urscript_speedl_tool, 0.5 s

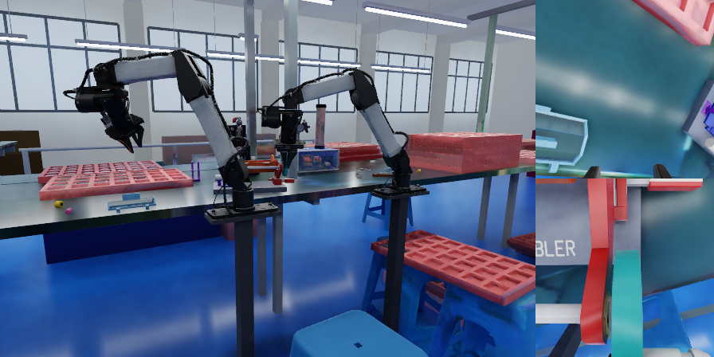R 67 176 1218, -6 97 22, 99 2 15, 10. L -430 96 1085, 10 82 56, 58 -51 64, 29. Camera 288, 0 18 98, 100 0 0

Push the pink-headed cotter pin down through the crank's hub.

speedl(in_tool([0.007, 0.000, -0.009, 0.00, -0.26, 0.02]), a=5) # right
rq_move(255) # right
speedl(in_tool([0.030, -0.132, -0.020, 0.19, 0.11, 0.38]), a=5) # left
rq_move(177) # left
